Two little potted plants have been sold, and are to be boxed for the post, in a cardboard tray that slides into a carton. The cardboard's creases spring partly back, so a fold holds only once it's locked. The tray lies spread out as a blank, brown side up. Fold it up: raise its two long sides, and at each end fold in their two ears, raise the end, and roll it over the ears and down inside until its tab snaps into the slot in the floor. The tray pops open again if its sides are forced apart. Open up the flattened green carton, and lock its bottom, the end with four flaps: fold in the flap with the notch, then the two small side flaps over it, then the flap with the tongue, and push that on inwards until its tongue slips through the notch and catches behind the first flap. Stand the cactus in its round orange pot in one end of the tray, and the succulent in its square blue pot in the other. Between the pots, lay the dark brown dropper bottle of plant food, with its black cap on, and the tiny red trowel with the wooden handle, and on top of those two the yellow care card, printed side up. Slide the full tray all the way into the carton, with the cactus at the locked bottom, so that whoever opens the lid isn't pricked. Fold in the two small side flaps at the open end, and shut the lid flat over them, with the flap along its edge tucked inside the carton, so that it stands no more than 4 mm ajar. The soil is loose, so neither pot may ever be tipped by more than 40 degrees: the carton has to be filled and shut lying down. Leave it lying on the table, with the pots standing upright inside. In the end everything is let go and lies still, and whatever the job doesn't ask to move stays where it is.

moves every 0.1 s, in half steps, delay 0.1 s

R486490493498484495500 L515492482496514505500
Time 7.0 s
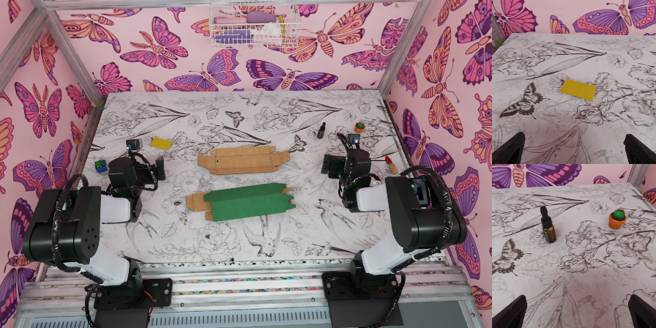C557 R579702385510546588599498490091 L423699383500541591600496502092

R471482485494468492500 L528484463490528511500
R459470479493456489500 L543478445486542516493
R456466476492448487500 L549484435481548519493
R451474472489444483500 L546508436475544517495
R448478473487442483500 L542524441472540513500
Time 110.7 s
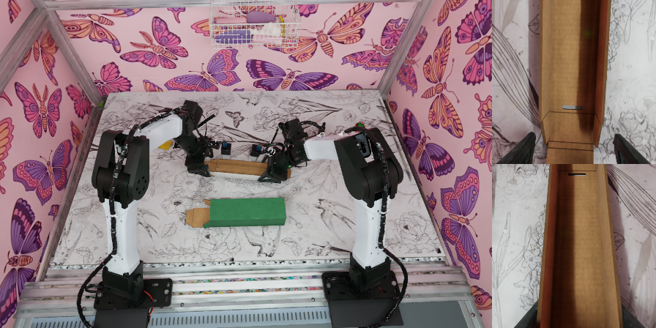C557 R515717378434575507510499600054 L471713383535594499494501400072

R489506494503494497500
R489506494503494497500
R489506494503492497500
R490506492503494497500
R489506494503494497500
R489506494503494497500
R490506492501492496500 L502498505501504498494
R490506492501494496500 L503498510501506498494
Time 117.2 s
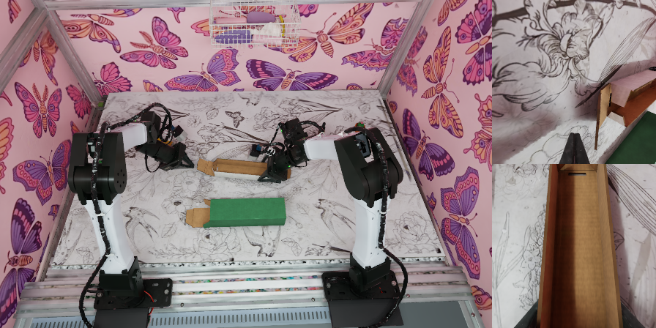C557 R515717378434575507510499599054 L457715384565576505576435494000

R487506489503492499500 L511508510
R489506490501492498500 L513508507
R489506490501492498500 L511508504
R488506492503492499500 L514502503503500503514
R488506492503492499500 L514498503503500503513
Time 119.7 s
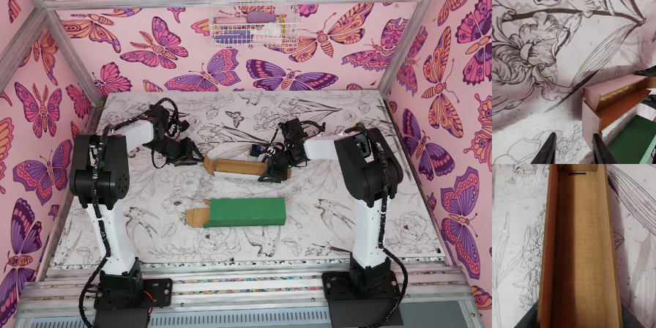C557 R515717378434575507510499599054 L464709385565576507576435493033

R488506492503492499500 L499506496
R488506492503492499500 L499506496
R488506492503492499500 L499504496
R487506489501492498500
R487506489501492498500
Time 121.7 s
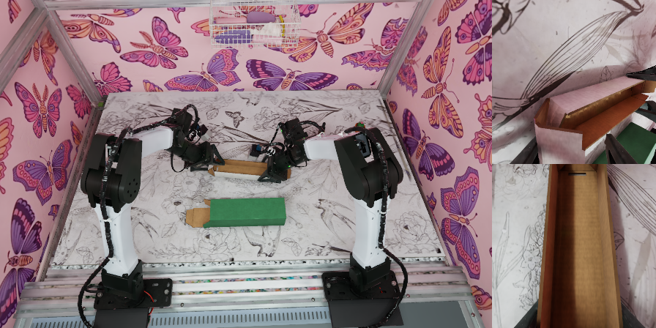C557 R515717378434575507510499599054 L478711382564577505577436495057

R489506490501492498500 L516484503
R489506490501492498500 L518482502
R489506490503492499500 L520478503504502495500
R486506491503492499500 L520478503504502495500
R488506492503492499500 L518478502505504493500
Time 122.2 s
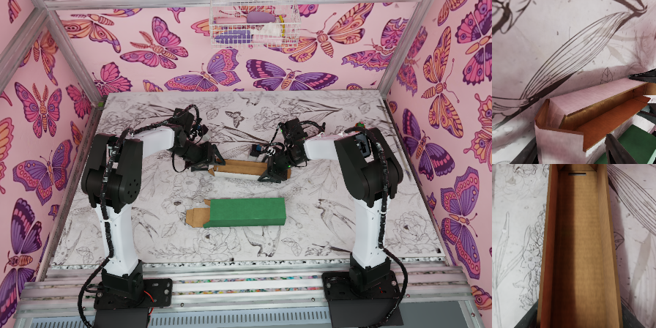C557 R515717378434575507510499599054 L479712383563578506578438496057

R489506490503492499500 L518478502505504493500
R489506490501492498500 L518478502505504493500
R487506489501492498500 L518478502505504493500
R487506489503492499500 L518478502505504493500
R488506492503492499500 L518480502505504493500
R488506492503492499500 L518480502505502493500
R489506490501492498500 L516480503505502493500
R487506489501492498500 L514482503503502492500
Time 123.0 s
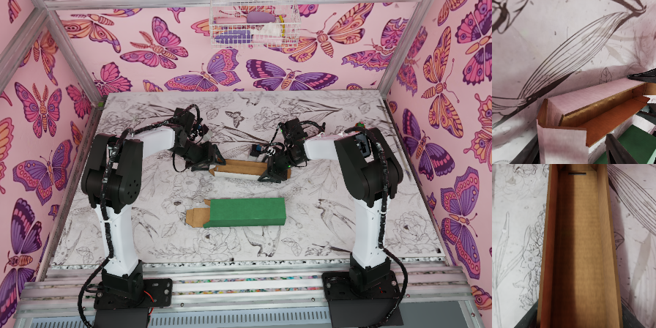C557 R515717378434575507510499599054 L479711382562578506578438496057

R487506489503492499500 L509488503502502494500
R486506491503492499500 L504496506
R488506492503492499500 L502500505
R489506490501492498500 L502500505
R489506490501492498500 L502498505
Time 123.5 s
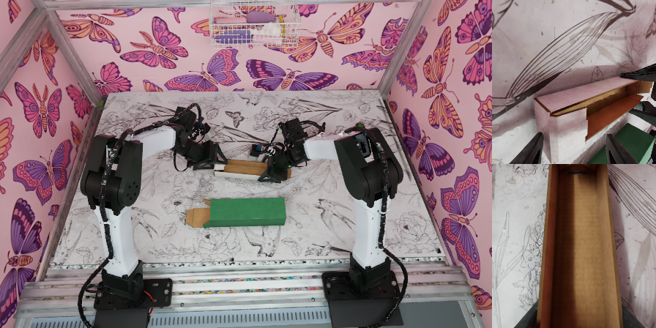C557 R515717378434575507510499599054 L481709382563577506577437494057

R487506489501492498500 L502498505
R486506491503492499500 L501500504
R486506491503492499500 L499504502
R487506489503492499500 L498506499
R487506489501492498500 L500506500
R487506489501492498500 L500506500
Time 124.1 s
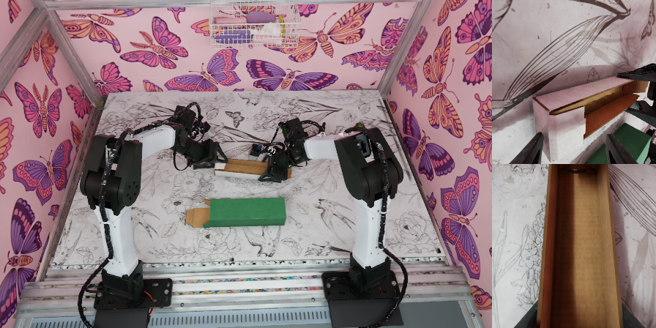C557 R515717379434575508511499599054 L481708383565576507576436494057

R487506489501492498500 L498506499
R485506488501492498500 L496510501500500500489
R487506489503492499500 L491514501500500500489
R485506488502492501500 L489518502500502500481
R486506486500492500500 L489520500499502502486
R486506486500490500500 L492520499501502515491
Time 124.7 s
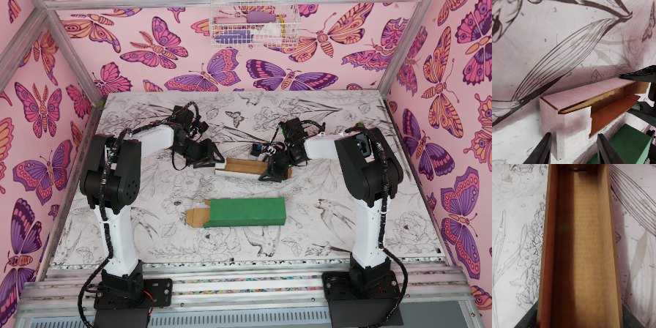C557 R516717379435575508511499599054 L480708384565576507576435495042

R486506486500490500500 L499516497504502529500
R484506486500490500500 L499518497505502540500
R484506486502490501500 L499520496505502551500
R483506483502490501500 L496522492504500554500
R481506483500490500500 L494524492503498556500
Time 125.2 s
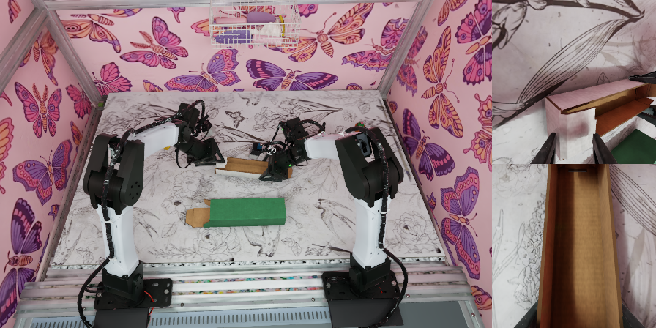C557 R516717380435576509512499599054 L480709384554584508584447492033

R481506483500490500500 L492526493503498556500
R481506483502490501500 L490526492503496556500
R481506483502488501500 L490528492503496556495
R481506483502488501500 L488528492503496556495
R481506483502488501500 L488528492503498556500
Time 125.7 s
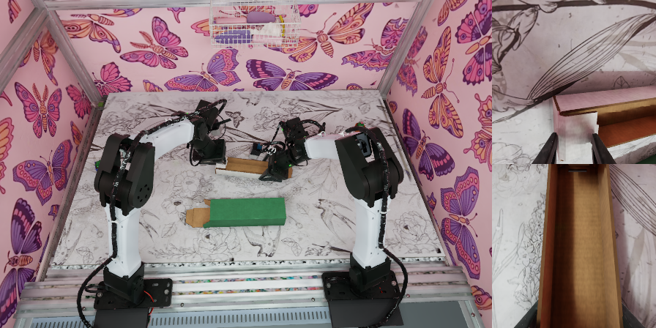C557 R516717380435576509512499599054 L480710385531594511595470491032

R481506483502488501500 L489528490505498557500
R481506483500488500500 L486532491504498544495
R481506483502488501500 L484536490502498530495
R481506483501488503500 L486534491500498519500
R479506482501488503500 L487536489498498516500
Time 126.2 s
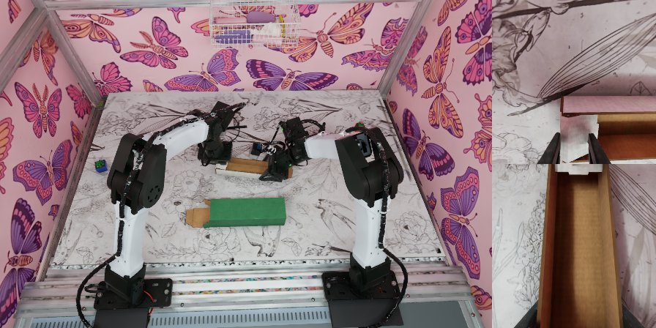C557 R516717380436576509512499599054 L480711385508599514599493491025

R479506482501488503500 L487538489498498516500
R481506483501488503500 L485542488498500516494
R479506482501488503500 L483544488498500516494
R479506482501488503500 L485542488499500515500
R479506482501486503500 L488542487497500514500
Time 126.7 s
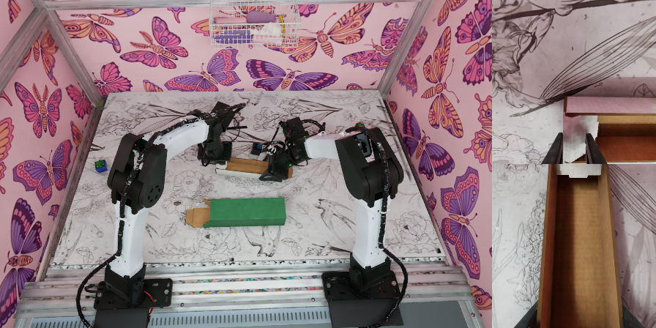C557 R516717380436576509513500599054 L480712385507599515599494492021

R479506482503486503500 L488540485497500514500
R479506482503486503500 L488540485497500514500
R479506482503486503500 L488540485497500514500
R479506482503486503500 L488540485497500514500
R479506482503486503500 L488536485495500513500
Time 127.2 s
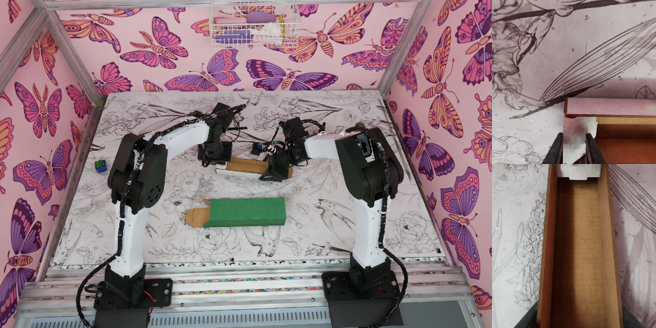C557 R516717380436576509513500599054 L479713386506599516600495491020

R479506482503486503500 L488528485494500511500
R479506482503486503500 L490516486495500507500
R479506482503486503500 L490504488496500505500
R479506482503486503500 L491498490
R479506482503486503500 L493498491
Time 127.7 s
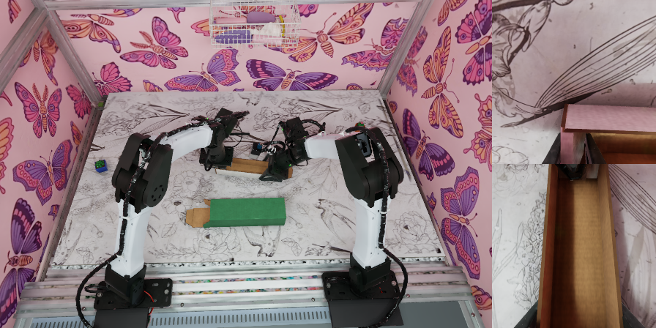C557 R516717380436576509513500599054 L479717385503599516600499491020

R479506482503486503500 L493498491
R479506482503486503500 L493498491
R479506482503486503500 L493498491
R479506482503486503500 L492498493
R479506482501486503500 L494498494
R479506482501488503500 L494498494
R479506482501488503500 L494496494
R479506482501488503500 L494496494
R479506482501488503500 L494496494
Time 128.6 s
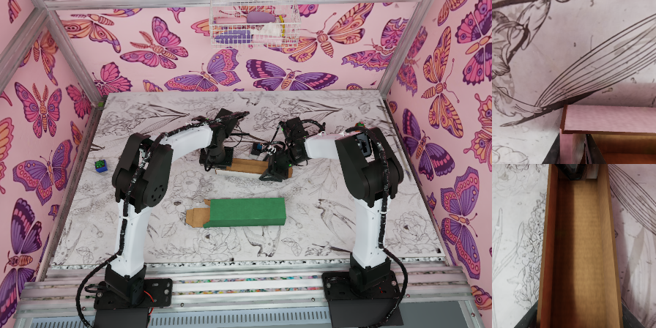C557 R516717380436576509512499599054 L479717385502599516600499491020

R479506482501488503500 L493496495
R479506482501488503500 L495496496
R479506482501490503500 L495496496
R481506483499490502500 L495496496
R481506483499490502500 L496496499
R481508483499490502500 L496498499
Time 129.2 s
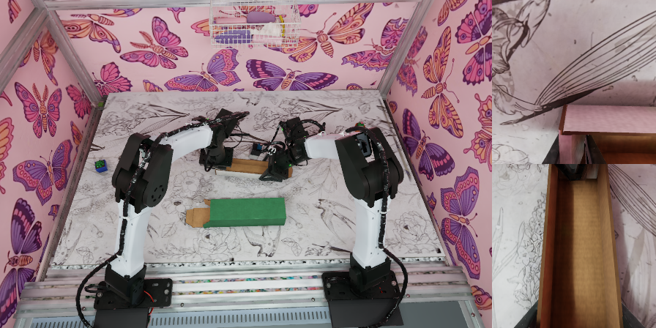C557 R516717380436576509511498599054 L479717384502599515600499491020

R481508483499492502500 L496498501
R481508483499492502500 L497496501
R481508483499492502500 L497496501
R481508483499492502500 L497496501
R481508483497492501500 L497498501
R481508483497492501500
R481508483497492501500 L497498501
R481508483497492501500
R481508483497492501500 L494498504500500500492
R481508483497494501500 L492498506500498500492
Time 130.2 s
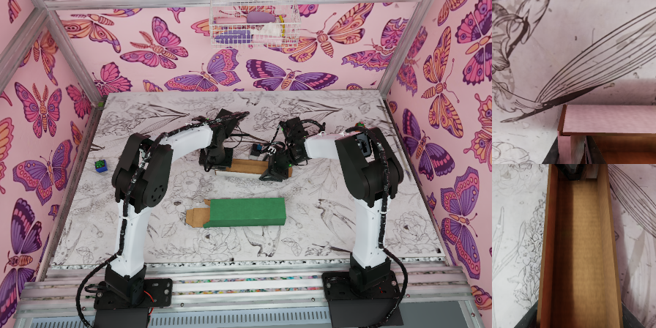C557 R516717380436576508510497599054 L479717384501599514600500491019

R481508483497494503500 L491498507501500498490
R481508483497494503500 L492498510501500498494
R481508483497494503500 L495498509
R481508483497494503500 L497498509
R481508483497494503500 L497498509
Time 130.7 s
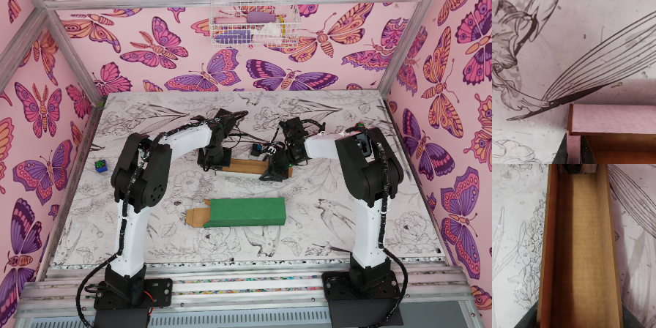C557 R516717380436576508509497600054 L477717384501599513600500492008

R481508483497494503500 L497498509
R481508483497494503500 L497498509
R481508483497494503500 L499498508
R481508483497494503500 L502498507
R481508483497494501500 L502498507
R481508483497494501500 L502498507
R481508483497494501500 L502498507
R481508483497494501500 L502498507
R483508483497494501500 L502498507
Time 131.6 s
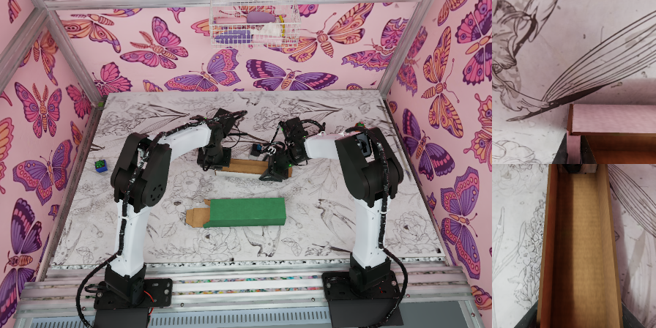C557 R516717380436576508510497599054 L477717384502599513600499492008

R483508483497492501500 L502498507
R483508483497492501500 L502498507
R481508483497492501500 L502498507
R481508483497492501500 L502498507
R488502487499496502526 L502498507
R492496493500500500526 L502498507
R491496488500498500516 L501500504504500501500
R487498476496494501500 L502504505503498503500
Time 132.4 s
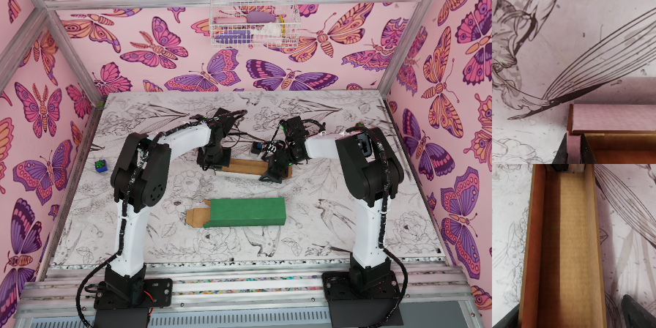C557 R516717382436576512513495599079 L477717383502599512600500491008

R487468476496492501500 L501504503
R487438476497492501500 L499504504502498505500
R485418476497490501500 L497506503502496507500
R493414478499488502500 L497506508502496505500
R494410487502486505500 L500506511505496504500
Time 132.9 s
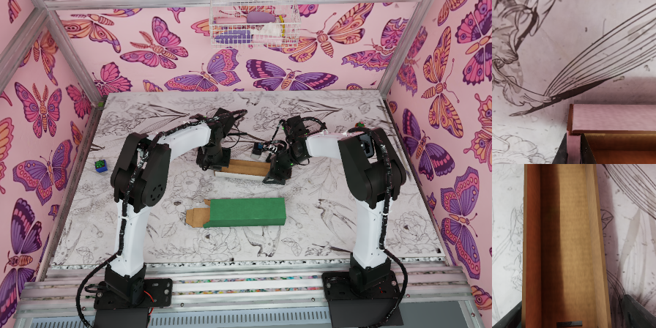C557 R521717379444583509516500599079 L477716382500599511600501490008

R493406495506484508500 L502508511505496504500
R489406500509484512500 L502508511506496502500
R485408501510484514500 L502508511506496502500
R470414500510484519500 L503510510
R465416502512484521500 L504510508
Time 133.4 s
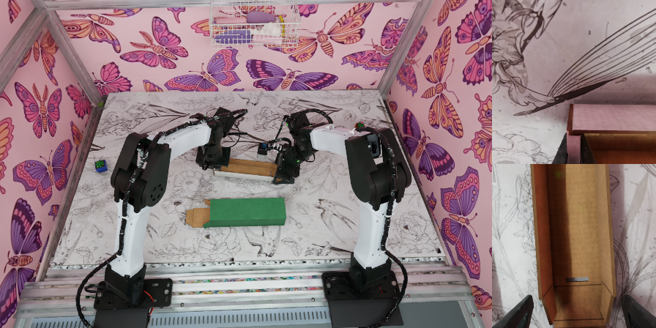C557 R528715377455589504516504599079 L476716383499599512600502491008

R462414506513484522500 L503506503
R463414508513484522500 L501504503
R464412511513484522500
R464412513513486524500
R460416511514486526500
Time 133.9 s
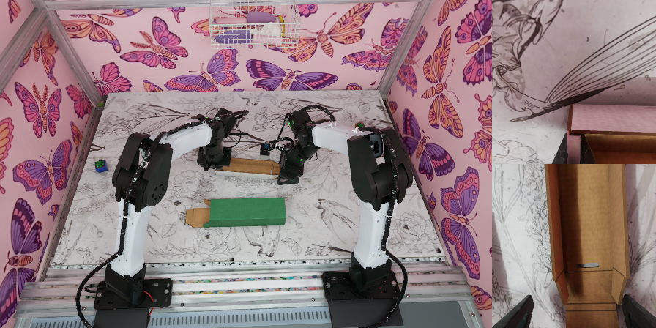C557 R532714376460592501515505599079 L477717384499599513600502492008

R454418509514486526500
R448420509515486529500
R445418512517486529500
R444418514516486531500
R444420514516486531500
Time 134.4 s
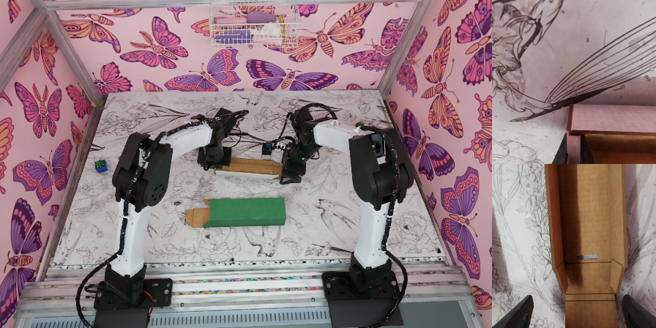C557 R533713376462592501515505599079 L477717384499599513600502492008

R447426511515488531500
R453448502508490526500
R462472495501492522500
R469490491496494518500
R477498492495496513500
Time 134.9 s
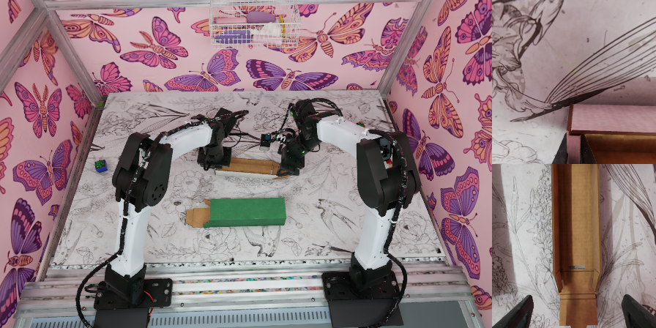C557 R529704378454588506511499599079 L477717384499599513600502492008

R487500495497498509500
R492504497
R496506499
R501508498
R503508497
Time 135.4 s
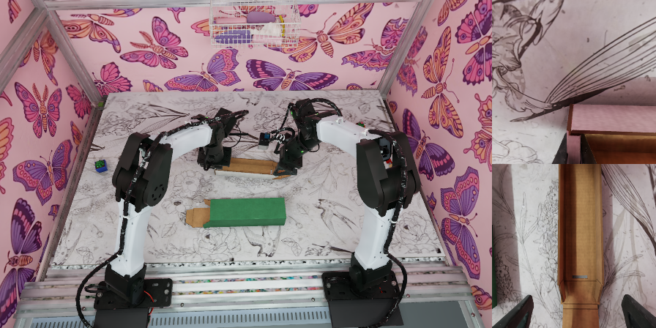C557 R527702378449586505509500600079 L477717384499599513600502492008

R503510497
R503508497
R503508497
R503508497
R503508497
R503508497
R503508497
R503506499
R503504499
hold
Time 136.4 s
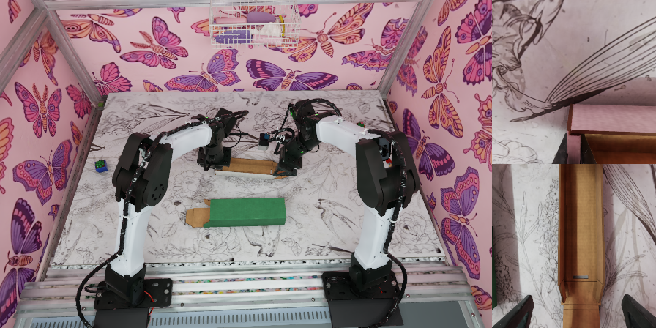C557 R527703378449586504509500600079 L477717384499599513600502492008

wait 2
R510518501500500494496
R518530504499500491500
R521538506500500489500
R518528509501500492500
R514522509503500492500
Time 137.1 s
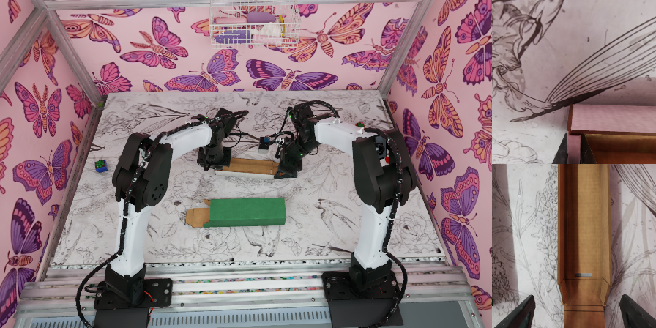C557 R528707377452588502509502600076 L477717384499599513600502492008

R509518512504500495500
R507518511504500495500
R507520509502500494500
R508520507502500494500
R508518507504500495500
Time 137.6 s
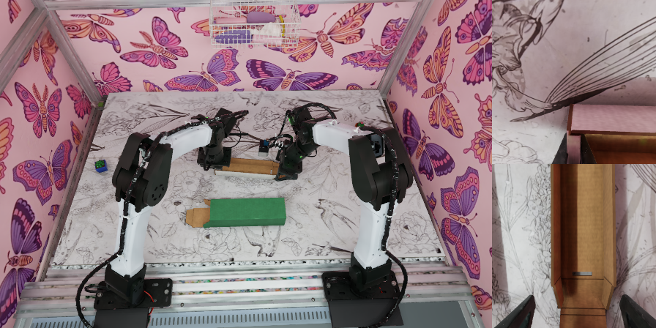C557 R529711378455589502510502600076 L477717384499599513600502492008

R508518507504500495500
R506512508
R504506508
R502502507
R502500505
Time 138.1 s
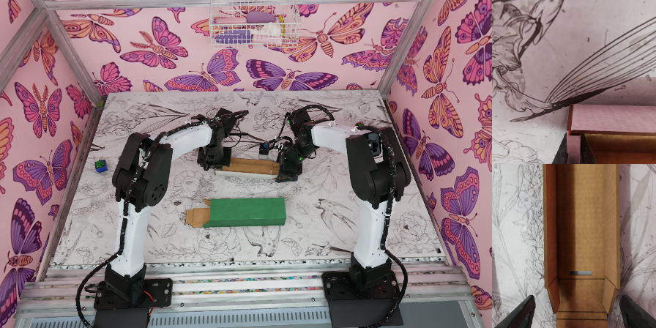C557 R530714378457590503510502599076 L477717384499599513600502492008

R502500505
R503500503
hold
R499498502501500498492 L501500498499500502500
R499496504500500500492 L501500498501500504500
R497496503
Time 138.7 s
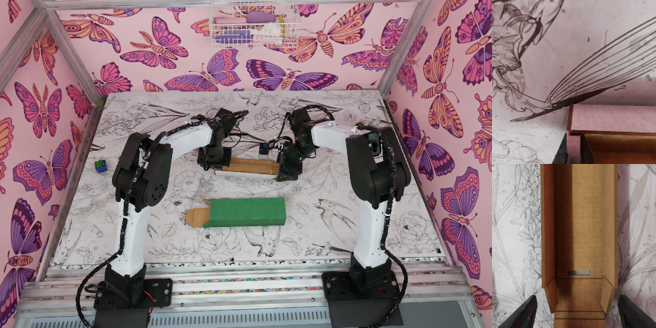C557 R530714379457590504510501600070 L477717384499599513600502492008

R497496501
R497496503500500500460
R497494503500500500460
R497494503500500500468
R497494503500500500489
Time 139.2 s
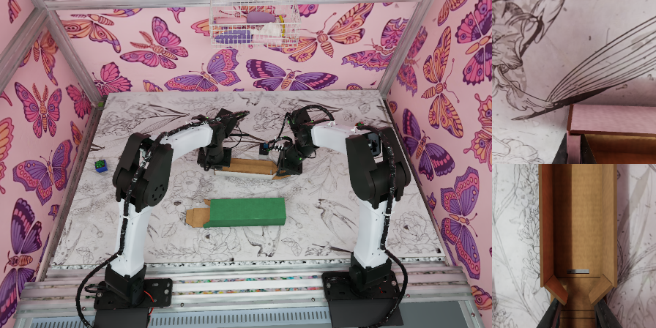C557 R530714379457590504510501600027 L477717384497599514600504493008

R497494503500500500494
R497494503
R497496501
hold
R494498500
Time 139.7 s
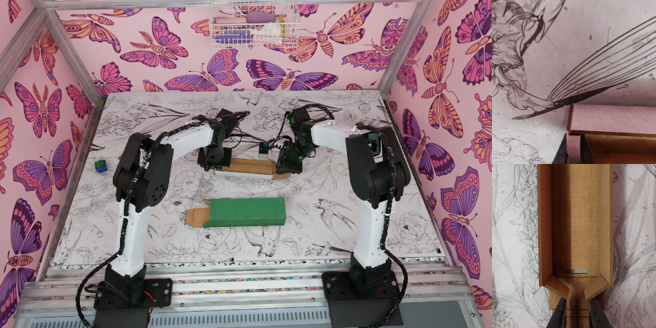C557 R530714379458590503510501600018 L477717384497599514600504493008

R491498501
R491498501
R494500500
hold
hold
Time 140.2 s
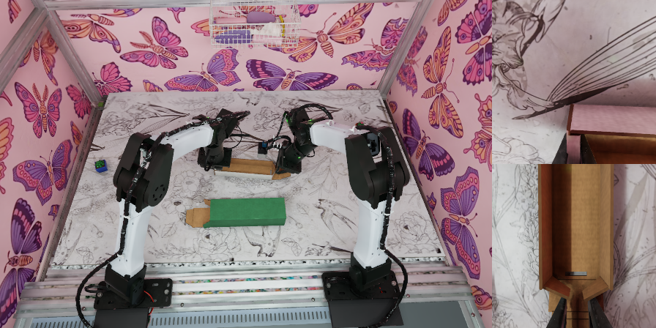C557 R529714379458591503509500600018 L477717384496599513600505493008

hold
R496476499
R497454497
R501448496494512506500
R506450496488526510500
R511452493485538514500
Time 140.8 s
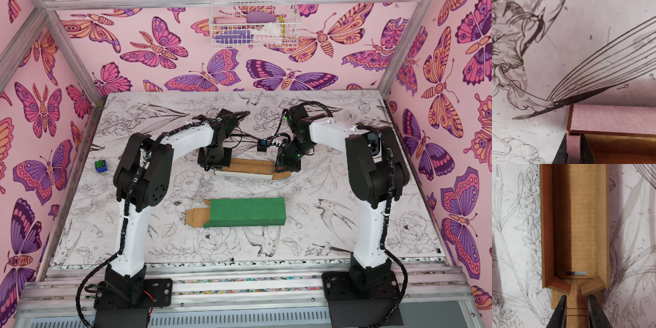C557 R529711379458591502512503599018 L477717384496599513600505493008

R512452496481544517500
R517454495479546518495
R519460494477548517495
R522466491475548517500
R523470489475548517500
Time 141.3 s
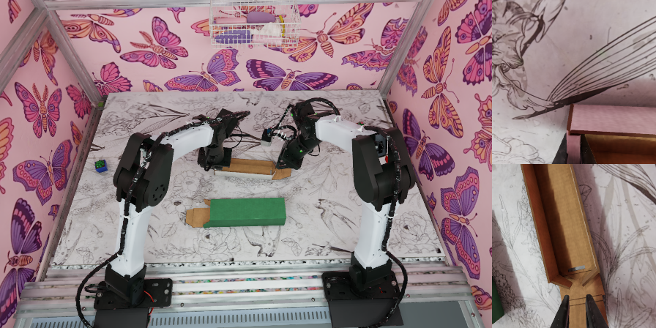C557 R530707379452588503535516592014 L477717384496599513600505493008

R526474486474550518500
R526478488476550519500
R524480492479550518500
R522480497481548519500
R521480501481548519495
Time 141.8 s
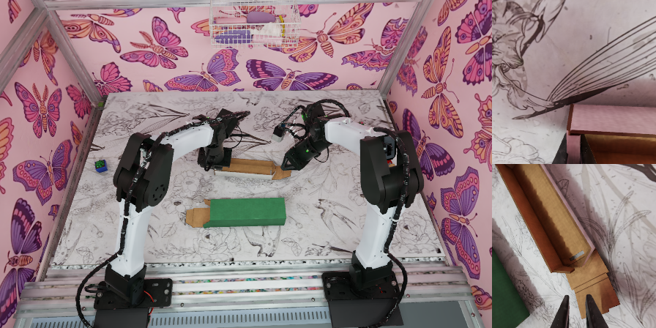C557 R534706376447585503559533574014 L477717384496599513600505493008

R523480502483548519495
R523482502483548517500
R523482502483548517500
R521482506483548517500
R523482506483548517500
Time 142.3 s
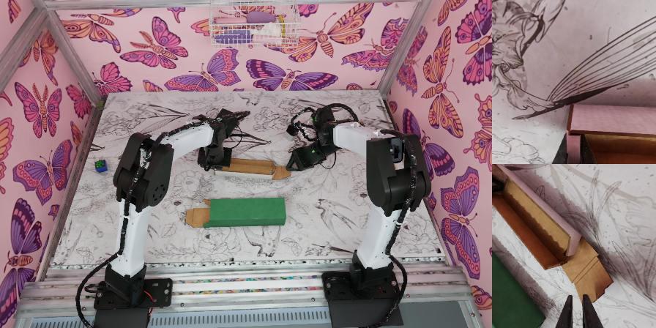C557 R537706376443582507574547548008 L477717384496599513600505493008

R523484506483548517500
R523484506485548518500
R523484506485548518500
R523484506485548518500
R523482508485548518492
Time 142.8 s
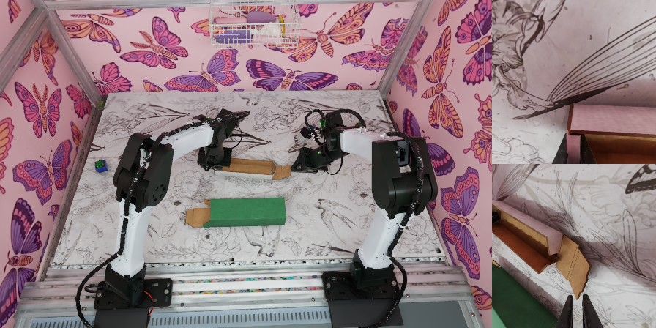C557 R541707375440579512580558517008 L477717384496599513600505493008

R523484508485548518492
R514502509491536514500
R505520510499522508500
R499536510504512506500
R499550510507506505500
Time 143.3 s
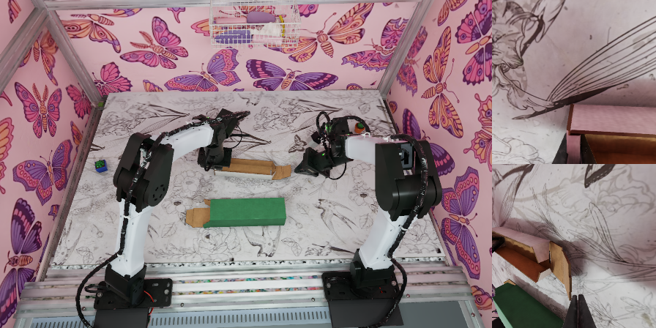C557 R543709375438577518577563494000 L477717384496599513600505493008

R497542509506504502500
R495522509506502502500
R492500510508502503500
R493496508508500501500
R494498504
